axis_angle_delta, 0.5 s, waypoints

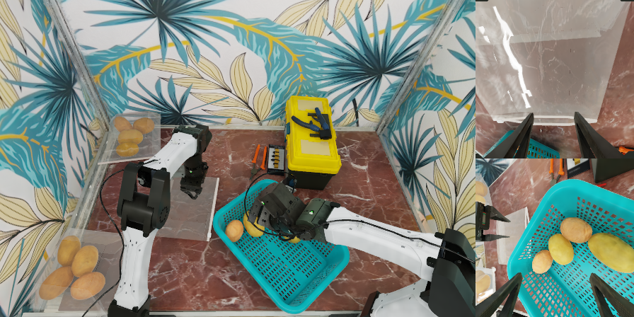R 262 -38 140, 50 26 -82, -19 -90 -40, 93. L 407 182 58, -6 2 -100, 99 -15 -6, 58. Camera -118 68 875, 63 -3 -78, -1 -100 3

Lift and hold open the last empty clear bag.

right position: 0.0 -0.1 0.0; rotation: -0.25 -0.60 -0.76 0.5; gripper: 9.3
left position: 0.6 -0.5 0.9; rotation: -0.37 -0.92 0.10 2.2; gripper: 5.8
